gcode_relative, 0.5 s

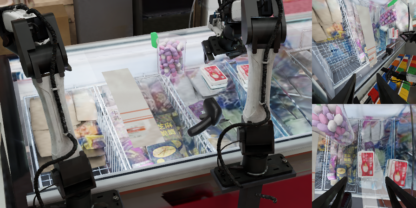R 427 -308 527, 49 3 -87, 5 -100 -1, 85. L 402 194 582, 14 -65 -74, -23 -75 62, 44. Camera -874 312 1351, 78 -25 -58, -30 -95 0

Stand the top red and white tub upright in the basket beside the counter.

T1 G91 G1 X0.4 Y0.0 Z-31.3 A-0.1 B-0.1 C0.0 S86.1
T2 G91 G1 X0.1 Y0.0 Z0.4
